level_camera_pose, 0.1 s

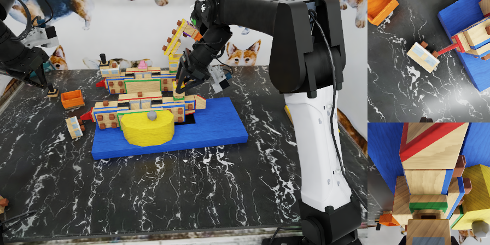R -11 367 562, -56 82 -7, 12 1 -99, 31. L -341 309 485, 15 95 28, 93 -5 -36, 0. Camera 505, 0 67 74, 100 0 0
R497592390444582493512501401031 L415577371515595528593495464000

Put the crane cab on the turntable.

R498592390445583494512501401000
